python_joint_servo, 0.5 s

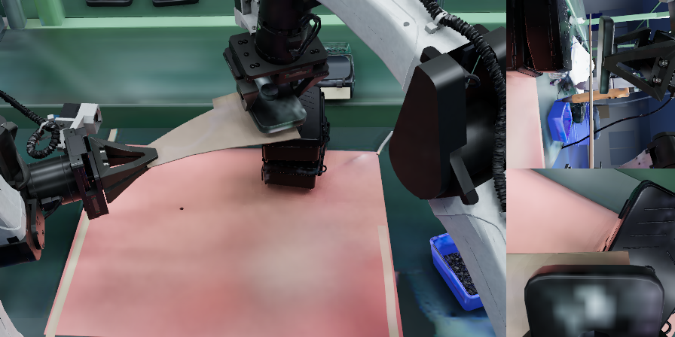R joints 35 136 146 -86 0 11, 407 25 167, 19 13 -97, 41 -91 -4, 64. L joints 15 105 26 76 83 -82, 322 174 140, 38 -93 -1, -7 -4 100, 2. Camera -249 1 704, 70 5 -71, 4 -100 -4
right.servo_j([0.610, 2.378, 2.540, -1.504, 0.000, 0.193])
right.gripper.move(0.064)
left.servo_j([0.264, 1.832, 0.450, 1.322, 1.446, -1.431])
left.gripper.move(0.002)

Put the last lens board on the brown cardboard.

right.servo_j([0.606, 2.394, 2.536, -1.508, 0.040, 0.207])
right.gripper.move(0.050)
left.servo_j([0.264, 1.834, 0.449, 1.326, 1.446, -1.433])
left.gripper.move(0.000)
